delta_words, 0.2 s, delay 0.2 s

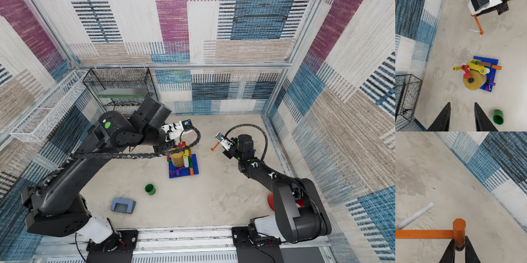R 135 663 459, -38 46 80, 66 -47 58, 11. L -101 452 330, 30 80 52, 33 42 -84, 29. Camera 794, -1 78 62, 100 1 0

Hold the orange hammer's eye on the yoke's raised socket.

R left 40 up 49 near 30 tipaway 10 ccw 12 tipright 1 close 11 L left 9 down 5 near 18 tipaway 6 cw 12 tipleft 9 open 1
